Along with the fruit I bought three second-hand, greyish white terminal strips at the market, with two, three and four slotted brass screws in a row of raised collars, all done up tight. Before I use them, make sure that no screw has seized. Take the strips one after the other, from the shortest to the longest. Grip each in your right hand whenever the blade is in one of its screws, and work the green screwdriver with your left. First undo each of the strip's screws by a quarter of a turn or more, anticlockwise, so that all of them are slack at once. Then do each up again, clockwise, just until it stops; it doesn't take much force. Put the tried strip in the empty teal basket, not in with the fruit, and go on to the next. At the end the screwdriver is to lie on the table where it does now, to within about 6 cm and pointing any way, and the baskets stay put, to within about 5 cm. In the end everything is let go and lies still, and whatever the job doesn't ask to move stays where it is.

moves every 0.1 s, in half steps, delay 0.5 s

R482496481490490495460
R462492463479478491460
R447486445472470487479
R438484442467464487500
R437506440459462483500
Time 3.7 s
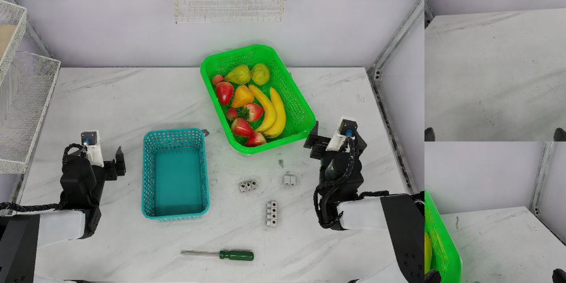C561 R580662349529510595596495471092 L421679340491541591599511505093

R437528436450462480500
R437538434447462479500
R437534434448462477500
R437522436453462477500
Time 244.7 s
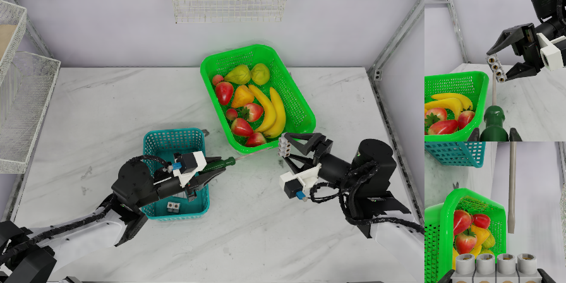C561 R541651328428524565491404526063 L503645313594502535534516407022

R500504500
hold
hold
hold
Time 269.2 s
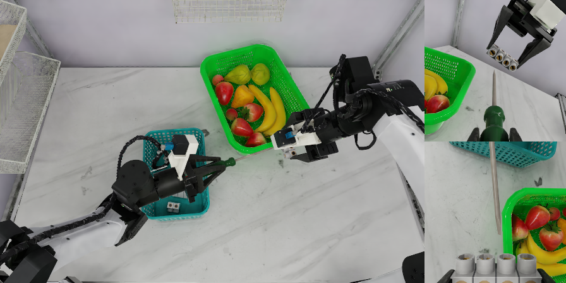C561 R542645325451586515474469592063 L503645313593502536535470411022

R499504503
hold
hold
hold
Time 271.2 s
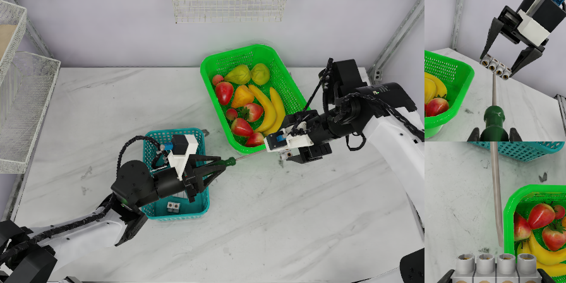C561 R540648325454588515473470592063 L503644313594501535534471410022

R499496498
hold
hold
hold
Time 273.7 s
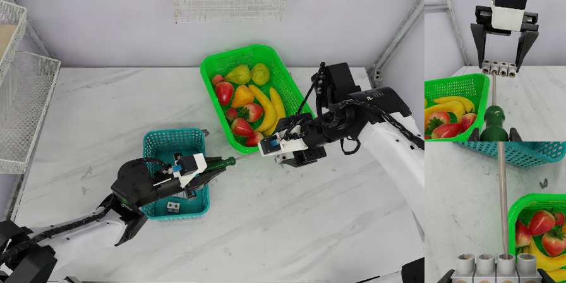C561 R536648323454588516472469591063 L504645313594502534530539413022

R496492506 L499500503643498555490
R495494504 L497500503623498548490
R498498505 L499500503580498532490
R500500504 L499500503548498520490
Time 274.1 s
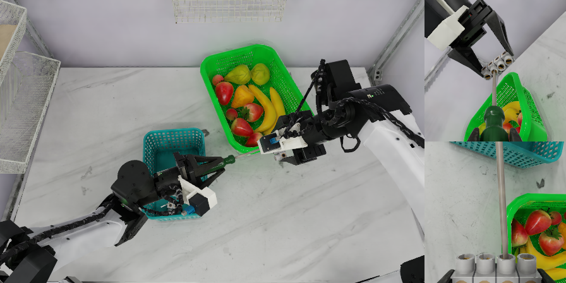C561 R536647324454588516472469591063 L504645313594503534512591460022

R512502510496504501490 L501500502521498509490
R522502513496508501490 L499500503508498503490
R527502515494508502490 L499500503500498500490
R532502518494510502490 L499500503497498499490
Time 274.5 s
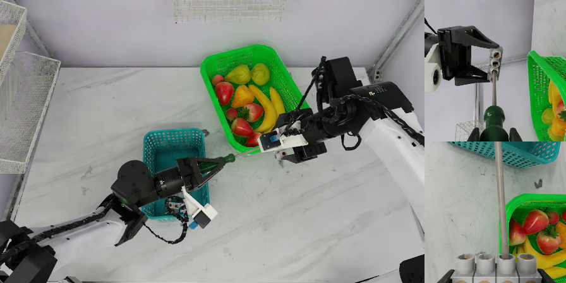C561 R536645325455587517472468590063 L503645313593503536486595528022

R537504518496512500490 L498502501495498498490
R543506522496512495490 L499504503493498498490
R545508524497514493490 L499506503491498499490
R543508524499512492490 L499506503492498501490
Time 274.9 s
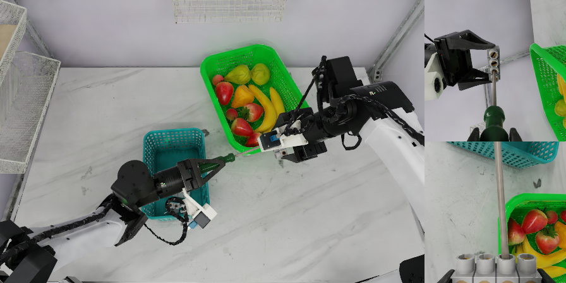C561 R536645325454587517472468590063 L503645313593503536484593534022

R541508525500512489490 L499506503494498500490
R541508525500512489490 L498506501
R540508528500512489490 L499506503
R540508528500512489490 L499506503
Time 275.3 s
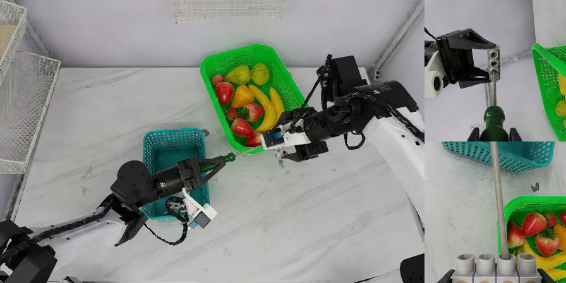C561 R536644325450585516474468591063 L504644313593502536485593533022

R540508526502510489490 L499506503
R537508525516510492490 L498506501456500486490
R521502516526502501490 L498504501416500470490
R482498496533490513490 L498502501381500455490
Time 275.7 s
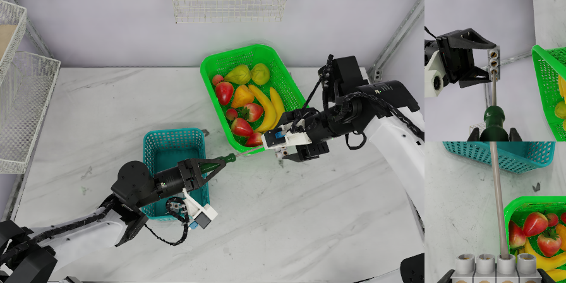C561 R537644324450585515475470592063 L504644313593502535486594532022

R466486489539482519490 L498498501364500446490
R461478493545480522490 L498496501354500442490
R459474498548478525490 L498496501351500439490
R458476501547476527490 L498496501349500439490
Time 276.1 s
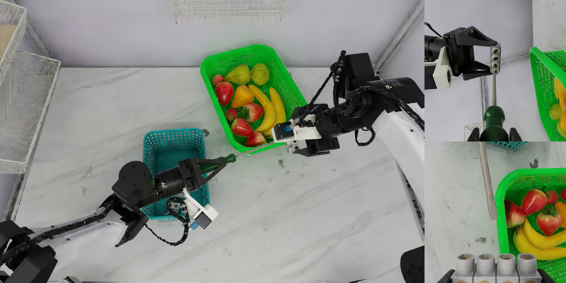C561 R546646329457588521482469593063 L504645313593503536488597523022

R456474502549474527490 L498494501348498438490
R454470502549474527490 L499492503348498438490
R453468501550474526490 L499492503348498438490
R452466499550472526490 L499492503348498438490
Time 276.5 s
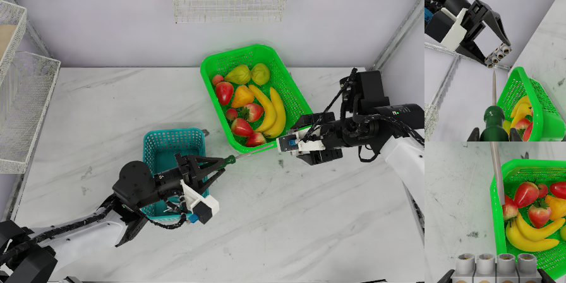C561 R548649328456582536482453586063 L504646313594504535514588454022

R452464499552472525490 L499492503348498438490
R452462499552472525490 L499492503349498439490
R454460498554472524490 L499492503349498439490
R456458497556472524490 L499490503351498439490
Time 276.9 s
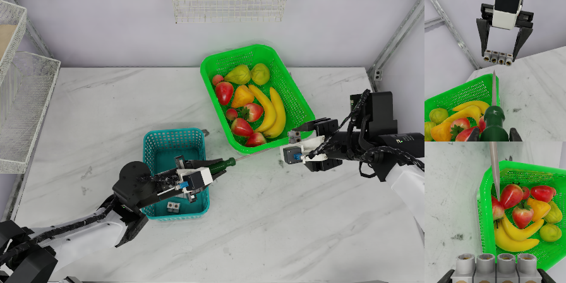C561 R548650328450572549483437576063 L504646312594503534532529410022

R456456497556470524490 L499488503351498439490
R456454495558470523490 L499486503353498438490
R457452493557470521490 L499486503353498438490
R457450488559470520490 L499486503353498438490
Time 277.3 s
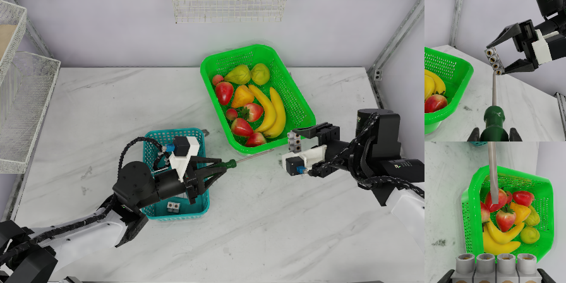C561 R548651328444558559486423562063 L504646313594502535532452418022

R457446488559472520490 L499486503353498438490
R458444486548474518490 L499486503395498454490
R458448486535474514490 L499486503436498471490
R462454484525476510490 L499486503470500483490
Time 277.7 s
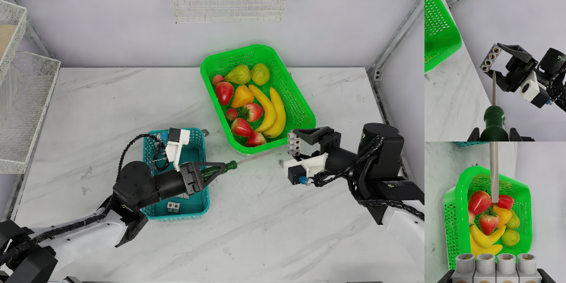C561 R547652329440544566489413548063 L504646313593502536515407466022

R463470482516478509490 L499486503488500490490
R464480479511480507490 L499486503495500493490
R464484477508480505490 L499486503
R469490480506482504490 L499486503
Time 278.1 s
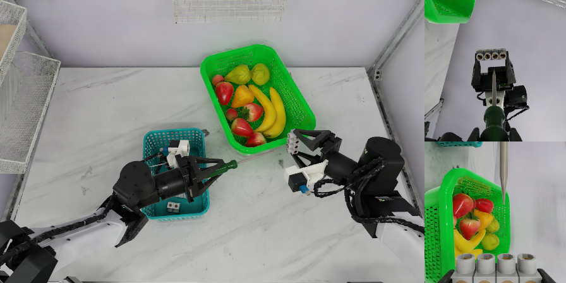C561 R547649330435526571493404528063 L504646313593503537490406532022

R475494484503486503490 L501486502505500496490
R482496487503490503490 L500486500506500498490
R491498493 L502486499506500498490
L500488500
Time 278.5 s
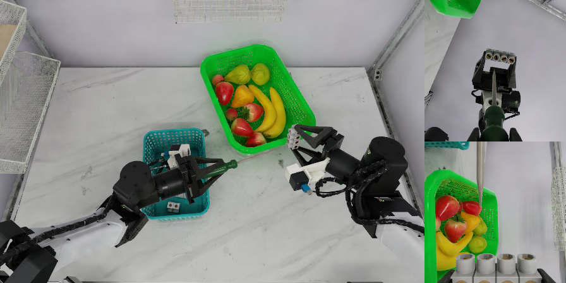C561 R546646330433521571494403523063 L504646313593503537487409540022

L500488500
L502490499
L500490500
L500492500
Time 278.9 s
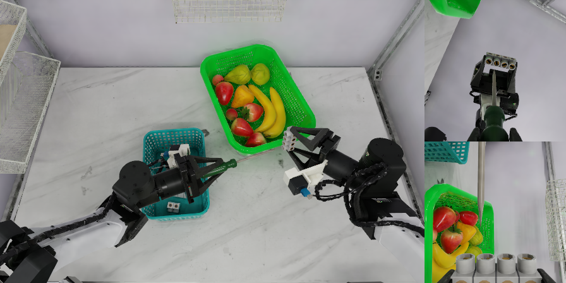C561 R543645328428519567494402521063 L503646313593503537486409540022

L500492500
L500492500
L500494500
hold
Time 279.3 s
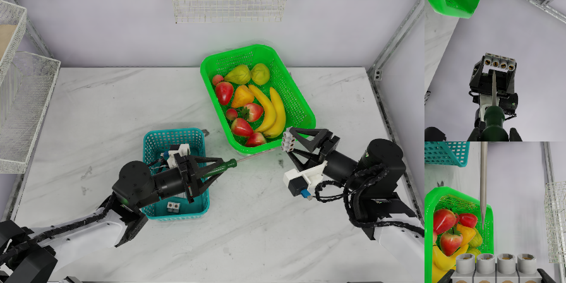C561 R542645328427518566494402521063 L503646313593502537486409539022

hold
hold
R497498497
R491498493
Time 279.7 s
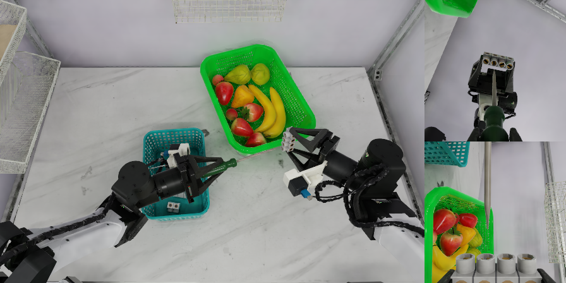C561 R542645328427518566494402521063 L503645313593501537486409539022

R488496490
R487496488
R493500492
R495504491
R495506491496504500490
R496506491
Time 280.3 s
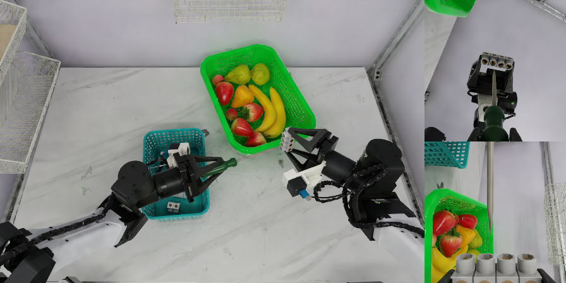C561 R541645327427518566494402520063 L503645313593501537486409538022

R500504494
R503506497
R504508499
R502508499
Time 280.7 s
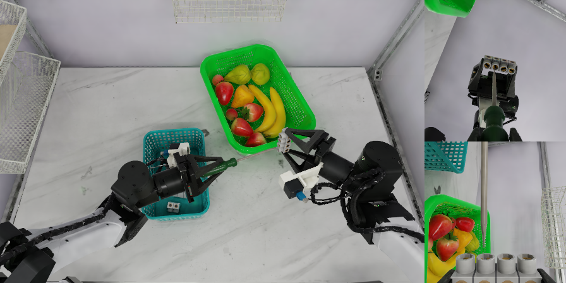C561 R539643326427517566494402519063 L503644313593501537486409538022

R501506497
R501506497
R501504497
hold
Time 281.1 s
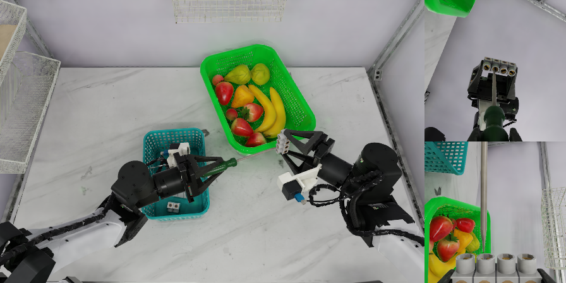C561 R539643326427517567494402519063 L503644313593501537486409538022

hold
hold
hold
R503488492
